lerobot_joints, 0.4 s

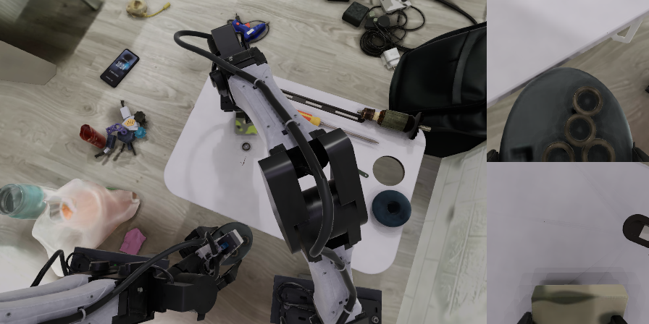R joints 29 131 103 -48 6 21, 444 -2 34, 27 3 -96, 12 -99 0, 47. L joints -81 73 10 7 -21 -27, 99 3 4, 45 -47 -76, -73 -68 -1, 86. Camera 141 -76 667, 23 9 -97, 12 -99 -6
{"right_j1.pos": 29.3, "right_j2.pos": 131.2, "right_j3.pos": 103.2, "right_j4.pos": -48.0, "right_j5.pos": 6.2, "right_j6.pos": 21.3, "right_grip.pos": 51, "left_j1.pos": -81.0, "left_j2.pos": 72.8, "left_j3.pos": 10.1, "left_j4.pos": 7.3, "left_j5.pos": -21.4, "left_j6.pos": -26.9, "left_grip.pos": 93}

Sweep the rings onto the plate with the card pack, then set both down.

{"right_j1.pos": 30.1, "right_j2.pos": 128.9, "right_j3.pos": 101.1, "right_j4.pos": -47.4, "right_j5.pos": 7.5, "right_j6.pos": 21.9, "right_grip.pos": 3, "left_j1.pos": -81.0, "left_j2.pos": 72.8, "left_j3.pos": 10.1, "left_j4.pos": 7.3, "left_j5.pos": -21.4, "left_j6.pos": -26.9, "left_grip.pos": 49}
